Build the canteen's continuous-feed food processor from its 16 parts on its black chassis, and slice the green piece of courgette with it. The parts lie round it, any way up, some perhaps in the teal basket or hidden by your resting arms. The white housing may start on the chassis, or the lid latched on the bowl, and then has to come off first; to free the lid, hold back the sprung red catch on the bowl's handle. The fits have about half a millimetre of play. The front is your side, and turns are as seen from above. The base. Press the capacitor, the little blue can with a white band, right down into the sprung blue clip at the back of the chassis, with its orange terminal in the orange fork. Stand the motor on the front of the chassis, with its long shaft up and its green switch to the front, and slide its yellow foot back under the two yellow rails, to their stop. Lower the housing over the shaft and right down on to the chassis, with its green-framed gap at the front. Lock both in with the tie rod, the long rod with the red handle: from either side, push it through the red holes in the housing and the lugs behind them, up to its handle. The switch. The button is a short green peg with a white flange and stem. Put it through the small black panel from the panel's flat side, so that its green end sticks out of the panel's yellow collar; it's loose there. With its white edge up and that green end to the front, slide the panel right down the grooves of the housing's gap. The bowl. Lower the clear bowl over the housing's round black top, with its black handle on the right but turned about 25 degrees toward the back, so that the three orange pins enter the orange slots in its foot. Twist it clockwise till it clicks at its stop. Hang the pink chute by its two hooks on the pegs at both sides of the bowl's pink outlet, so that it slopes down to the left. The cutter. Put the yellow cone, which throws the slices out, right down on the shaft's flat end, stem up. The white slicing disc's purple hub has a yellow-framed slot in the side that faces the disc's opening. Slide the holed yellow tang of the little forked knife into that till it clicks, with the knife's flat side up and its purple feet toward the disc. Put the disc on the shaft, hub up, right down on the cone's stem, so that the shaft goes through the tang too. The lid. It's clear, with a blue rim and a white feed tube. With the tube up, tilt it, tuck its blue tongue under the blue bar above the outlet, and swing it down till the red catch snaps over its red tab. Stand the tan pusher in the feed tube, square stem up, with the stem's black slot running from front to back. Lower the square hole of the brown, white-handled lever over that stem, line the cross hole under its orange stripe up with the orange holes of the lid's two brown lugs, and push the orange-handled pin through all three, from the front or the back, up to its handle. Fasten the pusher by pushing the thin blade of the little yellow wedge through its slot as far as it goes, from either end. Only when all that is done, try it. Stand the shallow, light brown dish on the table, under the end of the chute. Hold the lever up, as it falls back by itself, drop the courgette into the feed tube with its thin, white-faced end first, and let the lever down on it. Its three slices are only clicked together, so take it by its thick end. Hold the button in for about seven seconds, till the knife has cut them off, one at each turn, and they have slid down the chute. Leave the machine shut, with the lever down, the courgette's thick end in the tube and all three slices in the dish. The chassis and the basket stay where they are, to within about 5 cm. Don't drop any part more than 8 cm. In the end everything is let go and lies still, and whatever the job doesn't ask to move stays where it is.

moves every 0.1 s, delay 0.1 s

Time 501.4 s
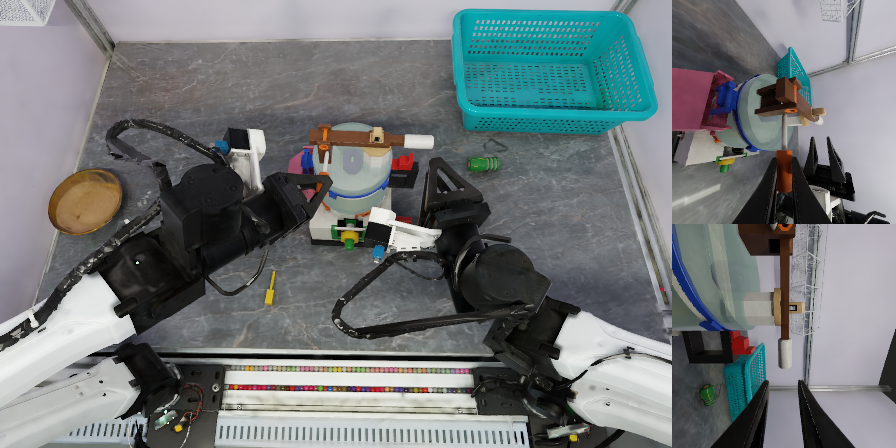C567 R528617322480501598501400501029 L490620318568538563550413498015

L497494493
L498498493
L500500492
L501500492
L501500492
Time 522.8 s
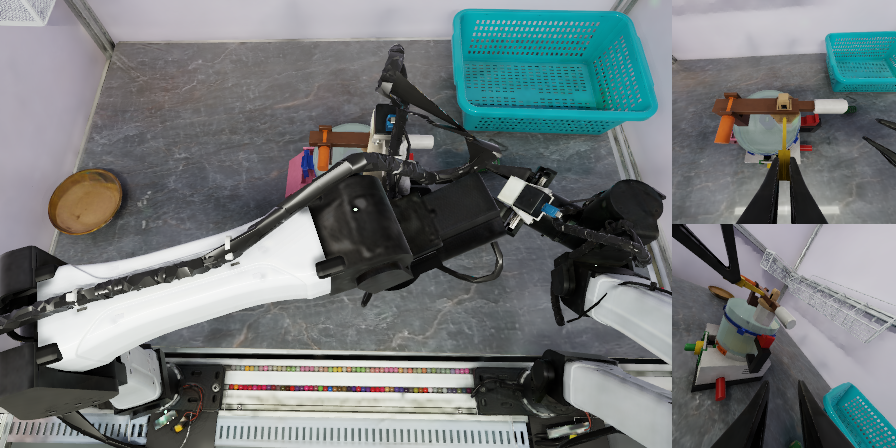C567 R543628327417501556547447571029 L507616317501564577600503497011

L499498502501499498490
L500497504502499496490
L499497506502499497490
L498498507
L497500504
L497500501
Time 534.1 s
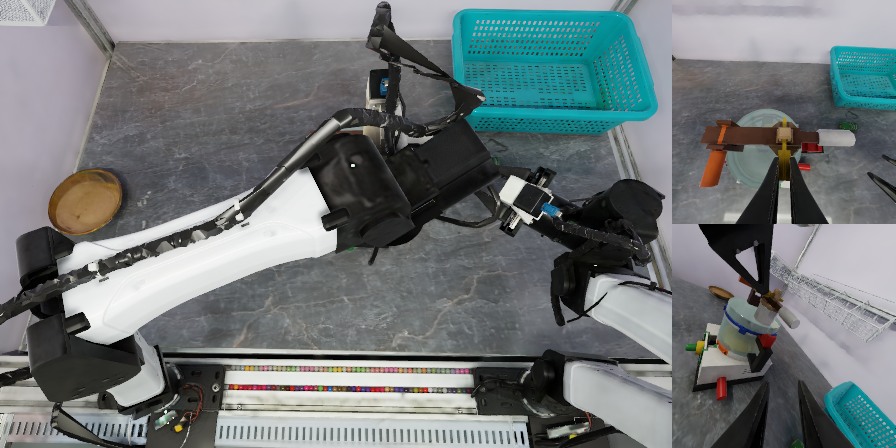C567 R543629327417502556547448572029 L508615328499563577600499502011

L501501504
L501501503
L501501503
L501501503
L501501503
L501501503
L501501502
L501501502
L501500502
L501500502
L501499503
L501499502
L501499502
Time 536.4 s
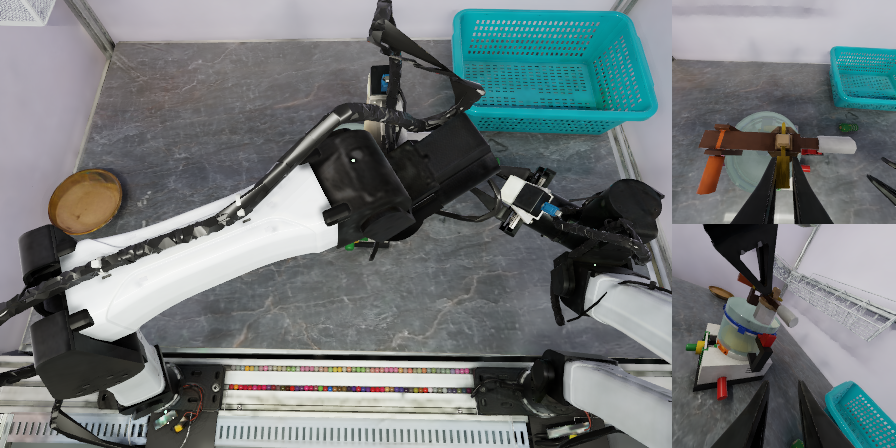C567 R543630327417502555547450573029 L508615330499563577600499502020

R476514507481492509518 L502489480
R477514507481493509509 L501484474
R477513508482493509500 L500482470
R476510508484494509500 L486482465
R476508508485494508500 L472484462500500503500
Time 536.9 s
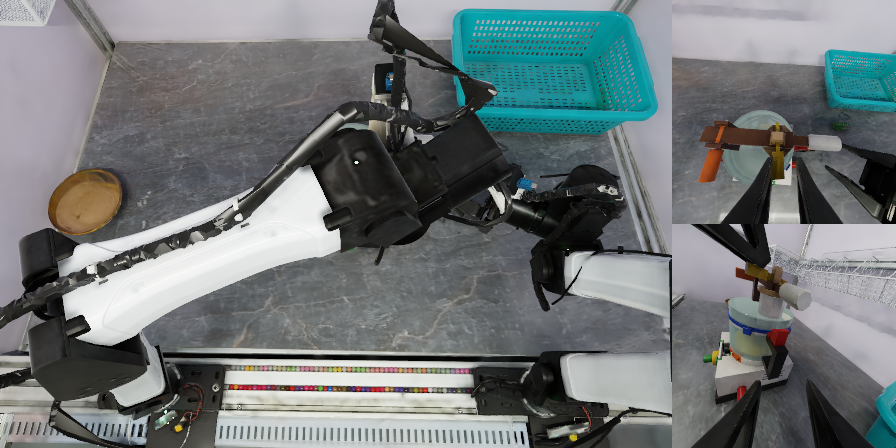C567 R535639330412507546543476587046 L510612327501563577600496502024

R480504506488495507500 L466484463500500503500
R480500507490496507500 L454485469500500503500
R479500507490496506500 L448489477500499503500
R477501507489496506500 L443497481499500505500
R484499505493497505500 L444502484495502508505
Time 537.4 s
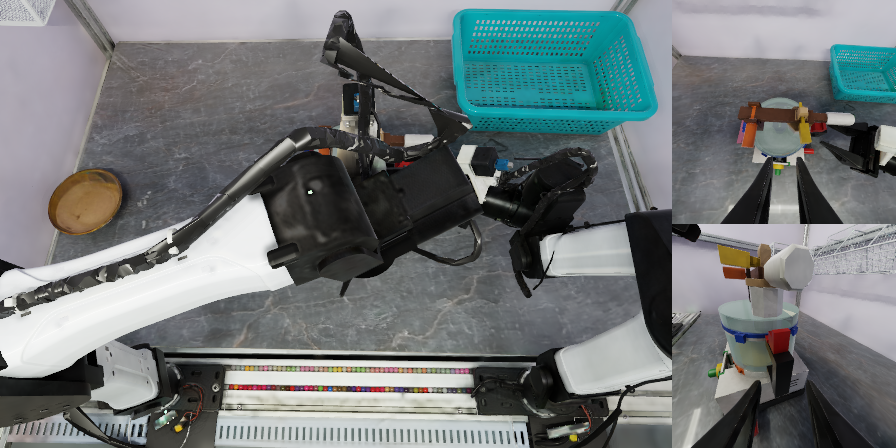C567 R527643333408507539539495592046 L499610318501565576600498501024

R491498503496498503500 L445505486491504510505
R495497501 L451507486489506511500
R496495500 L451513484487507513500
R496496500 L451517483485509514500
R496496499 L450518483485509514500
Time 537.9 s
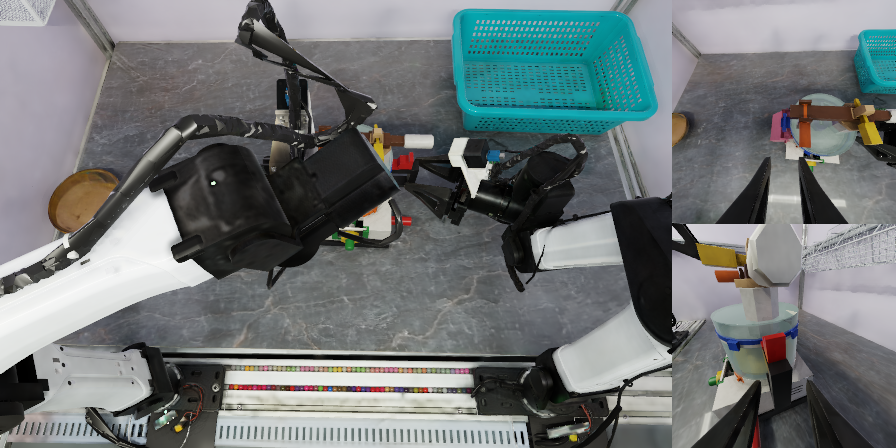C567 R525643334408506538538501593046 L481611318495570571600506501029

R496497499 L450518483485509513500
R497498499 L451519482485510512500
R499498500 L452520482485510512500
L453520483485510512500
L455521483485511511500
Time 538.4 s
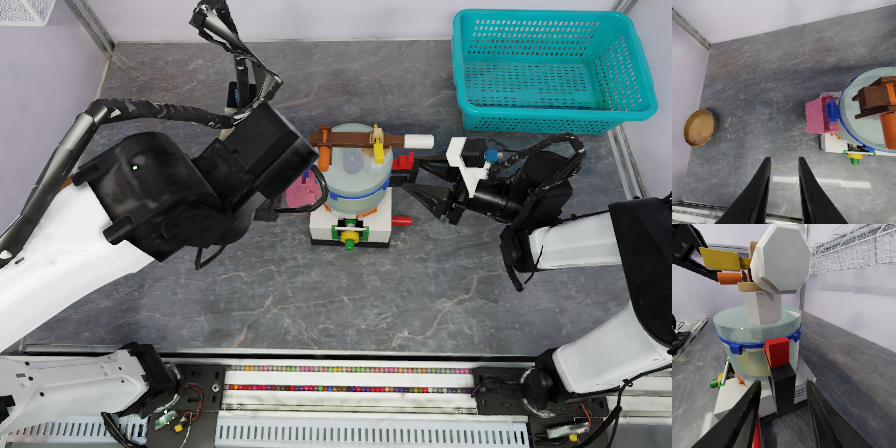C567 R524643334407506537537501593046 L462617319487578561598519496029

L457521484485511511500
L458522484486511510500
L461521485486511509500
L462521486487511509500
L464521489487511508500
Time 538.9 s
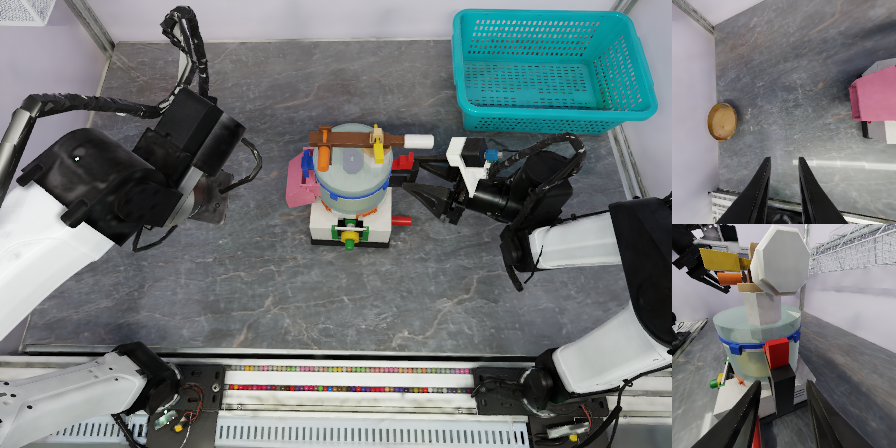C567 R523642334407506537537501593046 L443625319479585549595530489029

L465521490488511508500
L465521491488511507500
L467521491488512507500
L467521492489512507500
L469522493489512507500
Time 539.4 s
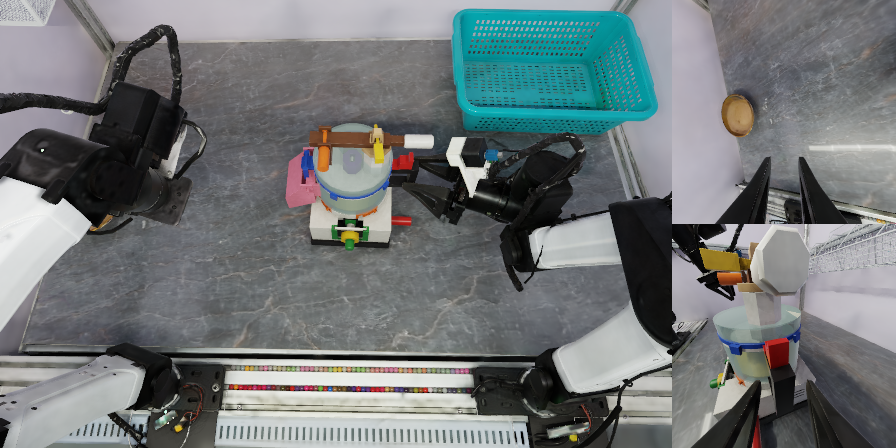C567 R524642334407506537537501593046 L425633320471588537590538480029

L469523494488512507500
L470523495488511508500
L470526497487511508500
L471529497486511508500
L470529497486511509500
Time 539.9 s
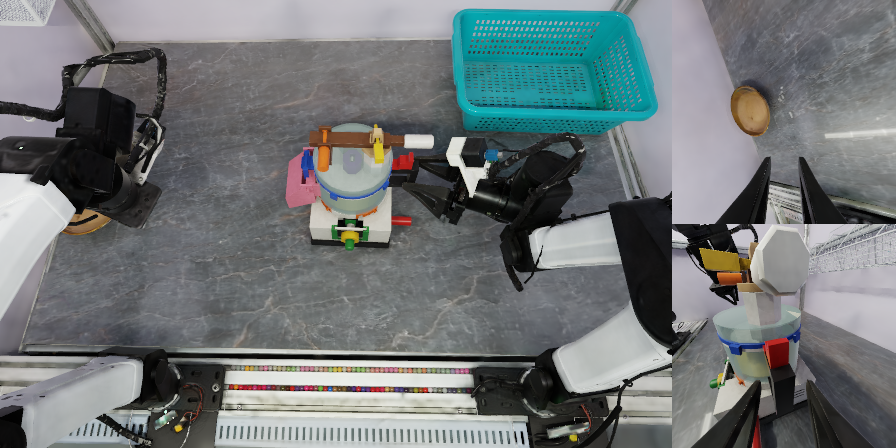C567 R524642334407506537537501593046 L408641321464589527584543469029

L470527497486510509500
L472526497486510511500
L474524498487509511500
L479522497488509510500
L484517495490507508500
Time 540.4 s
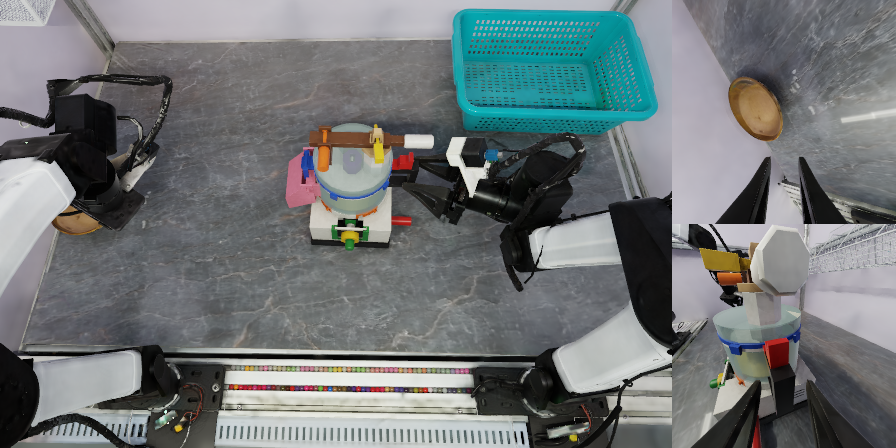C567 R524642334407506537537501593046 L395651322456588516577546455029

L489514494491506507500
L493513493491505507500
L495513492491505506500
L496513491492504505500
L497511490492503505500
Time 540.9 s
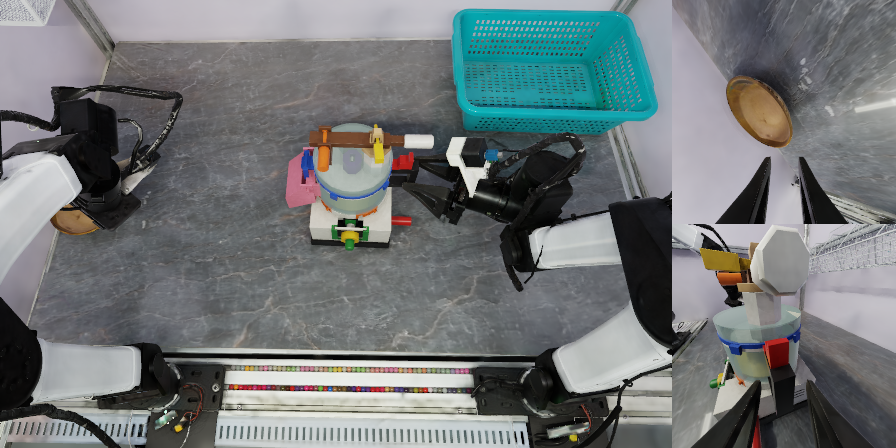C567 R524642334407506537537501593046 L389656324450586512570548447029

L498510490493502504500
L498510490493502504500
L498510490493502504500
L500508489494502503500
L503507488494502502500
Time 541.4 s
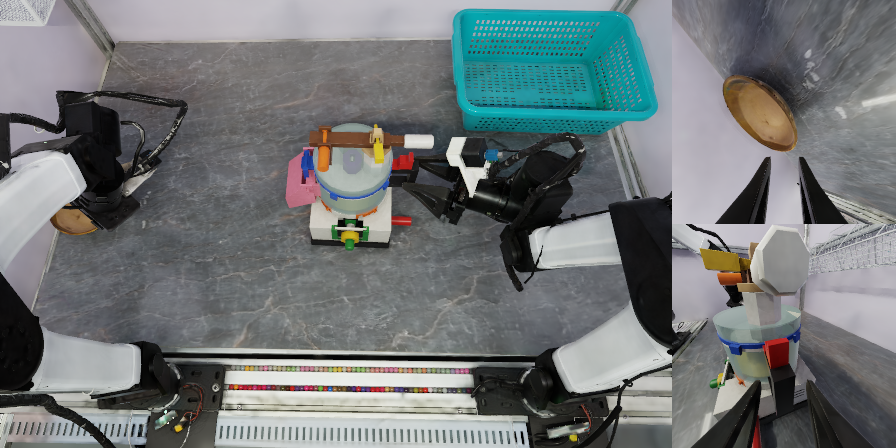C567 R524642334407506537537501593046 L387658324446584509567549444029

L504505488495501501500
L505504488496501501500
L505504488496501500500
L505504488496501500500
L505502490496501500500
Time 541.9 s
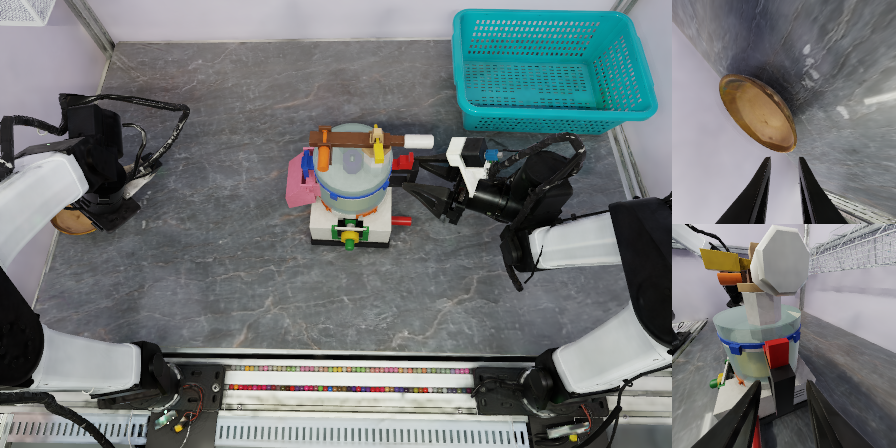C567 R524642334407506537537501593046 L386660323445583508566549443029

L504500493
L503498495
L503498497
L502498499
L501497500
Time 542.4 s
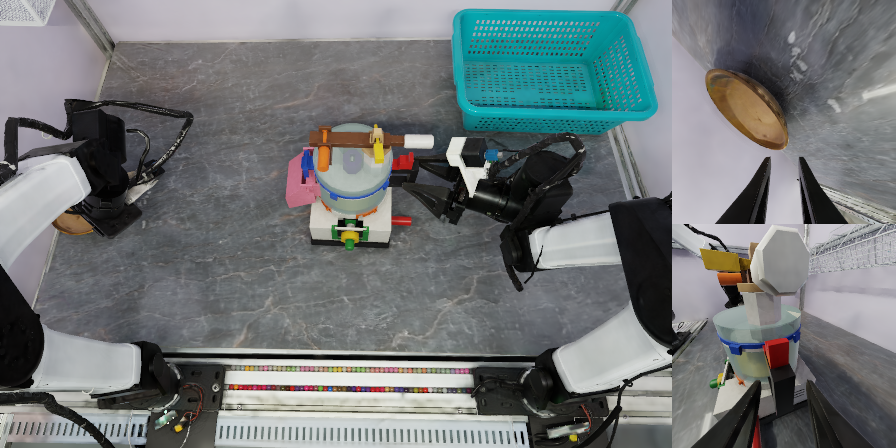C567 R524642334407506537537501593046 L387660321445583505565547441029

L500498500
hold
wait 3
R500500496
R500500493
R500501490
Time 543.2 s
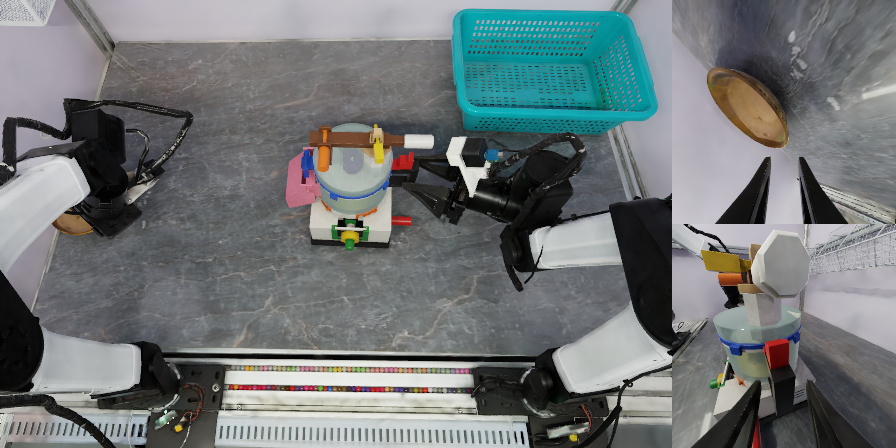C567 R524642334407505537537501593046 L387660321445583506565547441029

R500504488
R499506489
R499505490
R498504490
R498504489
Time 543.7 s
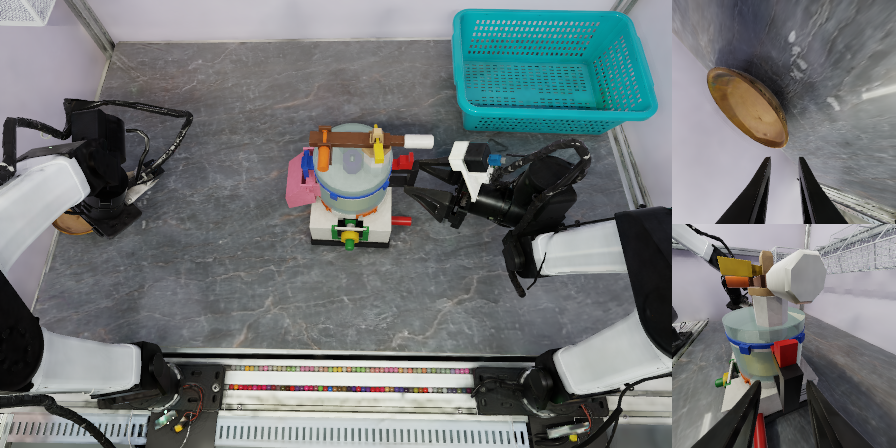C567 R524641332407505537537500593046 L387660321445583506565547441029

R498504490
R498505492
R498505494
R498505494
R498505494
R498505494
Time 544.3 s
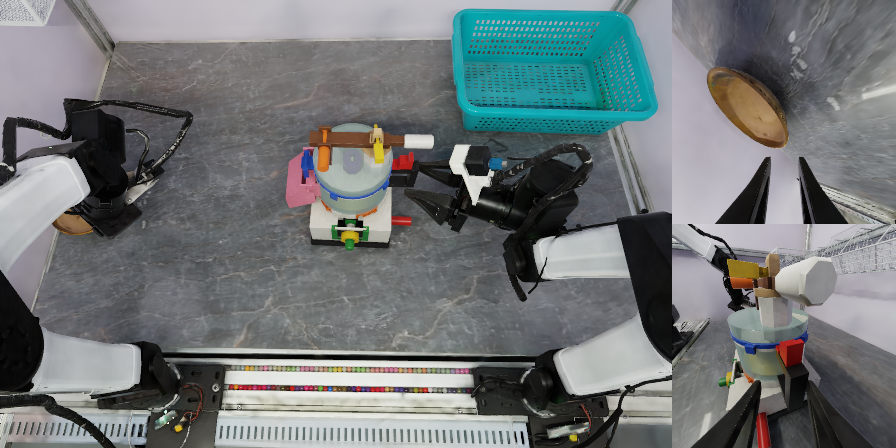C567 R524641331407505537537500593046 L387660321445583506565547441029

R498504495
R499503496
R499503497
R499503497
R499503497
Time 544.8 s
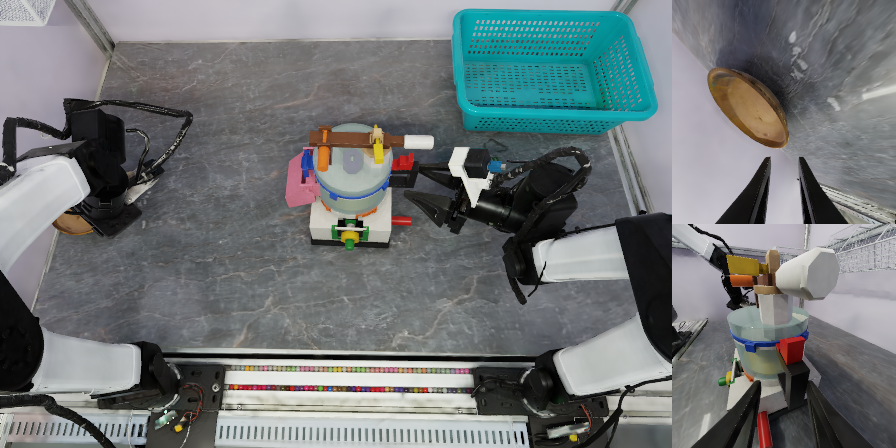C567 R524642330408505538538500592046 L387660321445583506565547441029

R499503497
R499502498
R499502498
R499502498
R499502498
R499502498
R499502499
R499501499
R499502499
R499502499
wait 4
R500501504 L498508501499503500500
R501501508 L494515502498505501500
R509500504 L492518503498505501500
R517498501 L491516504498504500500
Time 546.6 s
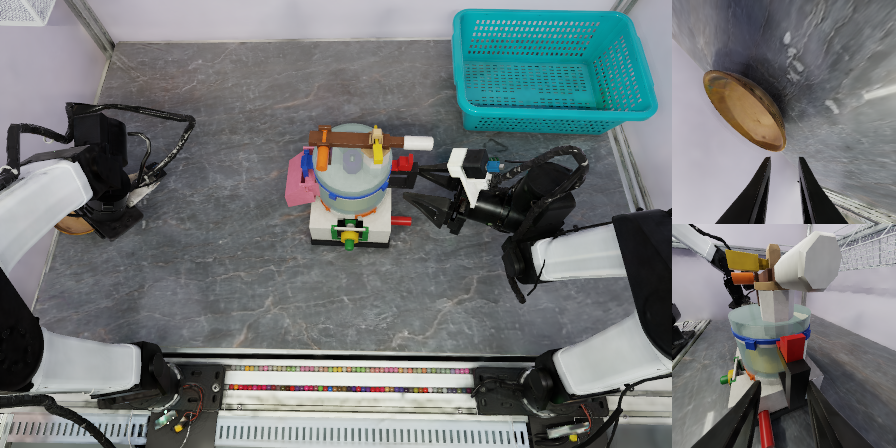C567 R523643330407506536536501593046 L387662321445583507564547439029

R522496499 L491515505499503500500
R519496498 L494512504
R517493500504503500500 L496511503
R516491503506505500500 L497510503
R518490505506506499500 L496511502
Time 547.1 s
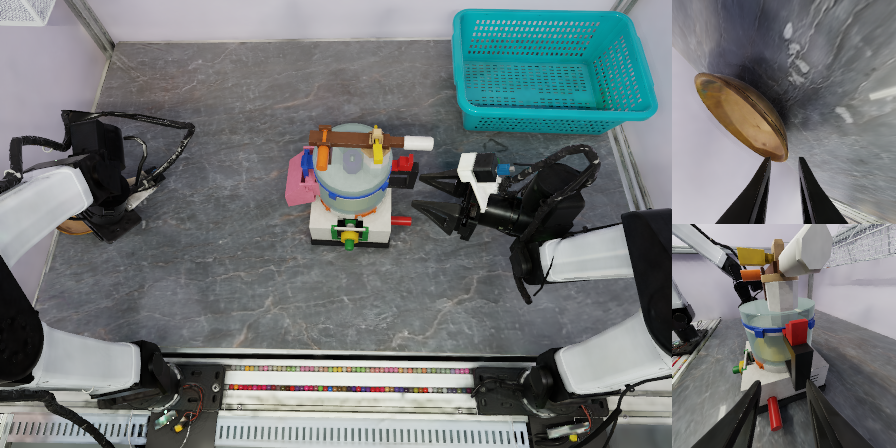C567 R527644327405507531532506595046 L384665322444582509562549439029

R518489506506506499500 L497512501497501498500
R517489506507506499500 L497512501497501498500
R517492505506506499500 L497512501498501498500
R517494505505506499500 L498510502
R514493507505506499500 L499509501
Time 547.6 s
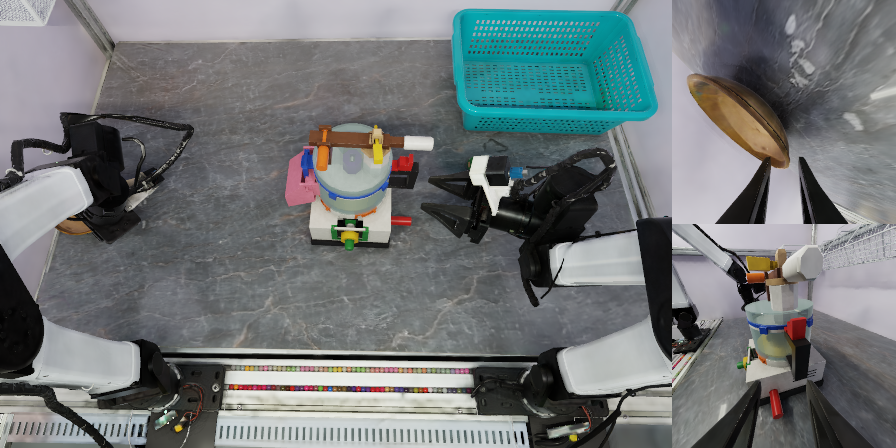C567 R530644325405506531531506595046 L383666322444582508562549439029

R511492508505507499500 L500509501498502498500
R509493508505507499500 L500509500497502498500
R509493509505507499500 L500508500497501498500
R509493510505507499500 L501508500497501498500
R509493510505507499500 L501506500
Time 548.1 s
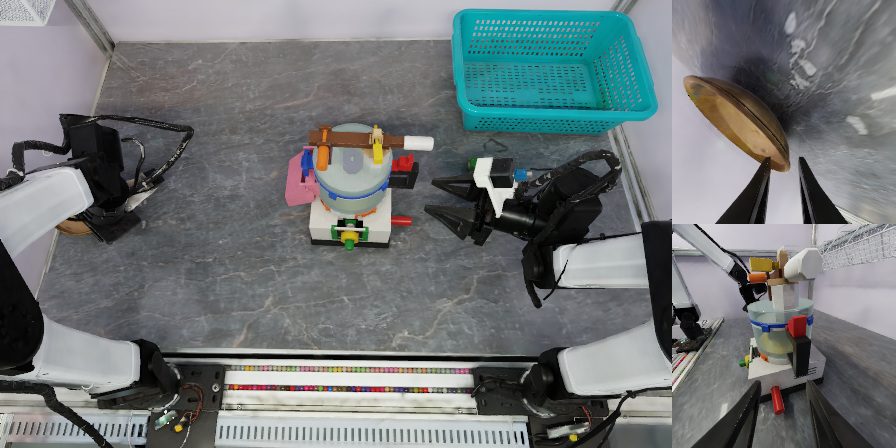C567 R531643325405506531531506595046 L382668322444583508562548438029

R508494510505506499500 L500502501
R506497508504505499500
R504499506502504499500
R502499503
R501498502 L500499502
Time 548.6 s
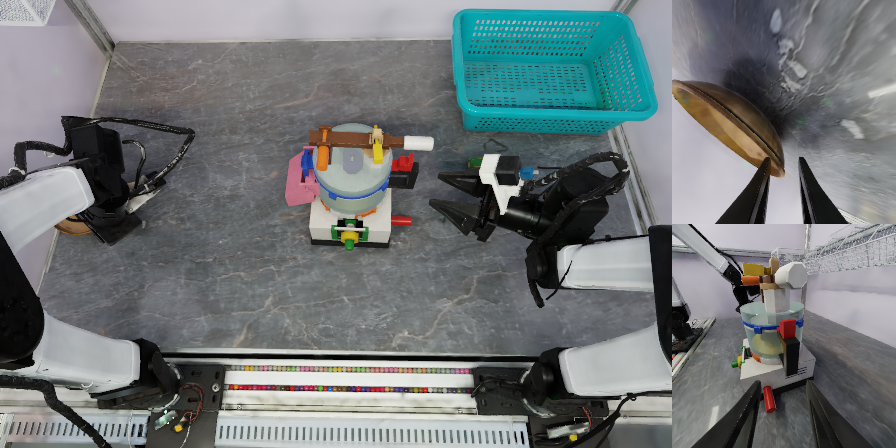C567 R534642327407506536536502593046 L383669322445583507562546437029

hold
L500499502
L500498502
L500498502
L500498502
L500498502
L500499501
